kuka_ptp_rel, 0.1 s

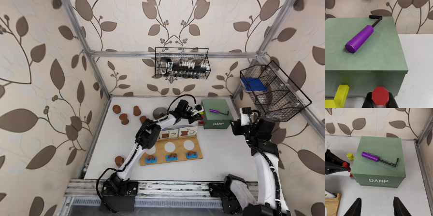R joints -19 51 50 -31 -20 -13, 299 -345 262, 86 7 -50, 9 -100 0, 40. L joints -40 147 117 5 44 20, 433 -207 113, 5 -95 -32, -100 -4 -3, 16. Camera -124 55 898, 63 1 -77, 1 -100 -1

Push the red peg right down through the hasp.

L: PTP_REL {A1 0.00, A2 0.11, A3 -0.09, A4 0.22, A5 0.00, A6 0.00}
L: GRIP(10.5)
